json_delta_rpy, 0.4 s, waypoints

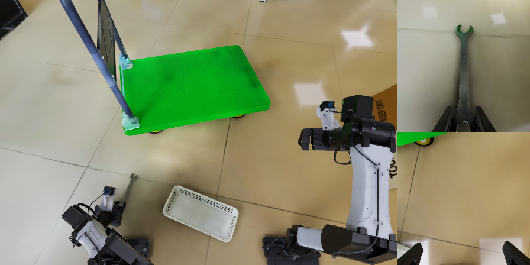R 280 -358 307, 45 1 -89, -3 -100 -3, 95. L 166 343 19, 69 -24 -69, -24 -97 9, 30. Camera -98 38 931, 56 -2 -83, -2 -100 1

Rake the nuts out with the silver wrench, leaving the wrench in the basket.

{"left": {"position": {"x": 29.3, "y": -13.0, "z": 51.2}, "rotation": {"roll": -0.4, "pitch": 5.9, "yaw": 10.1}, "grip": 0.00}}
